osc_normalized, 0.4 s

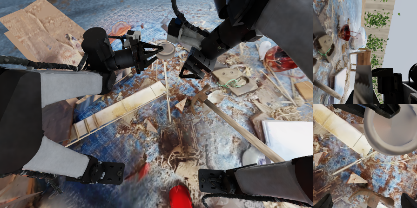R 326 -66 211, 12 46 -88, 94 -34 -5, 81. L 379 21 209, 34 -94 -5, 8 -2 100, 17. Camera 51 -4 567, 37 6 -93, 7 -100 -4

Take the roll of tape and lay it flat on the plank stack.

[-0.502, 0.301, -0.419, -0.311, 0.210, -0.364, -0.77, -0.072, 0.682, 0.025, 0.113, 0.168, 0.759, 1.00]
